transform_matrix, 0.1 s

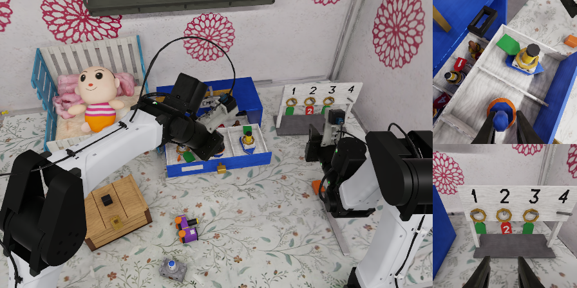R 426 -367 114, 99 -13 -10, -13 -99 1, 33. L 404 -94 130, 30 -54 -78, -87 -49 1, 25. Camera -119 2 745, 65 -12 -76, -18 -98 0
right matrix: 0.100 -0.125 0.987 0.426 -0.005 -0.992 -0.125 -0.367 0.995 0.007 -0.100 0.114; gripper: 0.033
left matrix: 0.389 -0.871 0.301 0.404 -0.679 -0.492 -0.544 -0.094 0.622 0.007 -0.783 0.130; gripper: 0.025

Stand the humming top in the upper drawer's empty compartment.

right matrix: 0.100 -0.124 0.987 0.426 -0.004 -0.992 -0.124 -0.367 0.995 0.009 -0.100 0.114; gripper: 0.034
left matrix: 0.469 -0.822 0.323 0.391 -0.642 -0.569 -0.514 -0.060 0.606 0.034 -0.794 0.160; gripper: 0.044
